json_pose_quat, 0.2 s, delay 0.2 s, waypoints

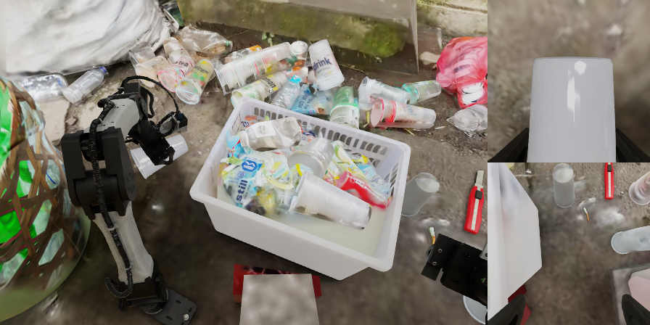R 277 -277 302, 47 -1 -88, 0 -100 1, 94. L 346 438 39, 16 -8 -98, -45 -89 0, 77. Camera 20 -15 832, 44 24 -87, 46 -89 -1
{"right": {"position": [0.277, -0.277, 0.302], "rotation": [0.004, 0.970, 0.002, 0.243], "gripper": 0.094}, "left": {"position": [0.346, 0.438, 0.039], "rotation": [0.022, 0.969, -0.228, 0.090], "gripper": 0.077}}

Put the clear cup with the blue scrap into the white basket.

{"left": {"position": [0.346, 0.435, 0.043], "rotation": [0.023, 0.969, -0.228, 0.090], "gripper": 0.075}}
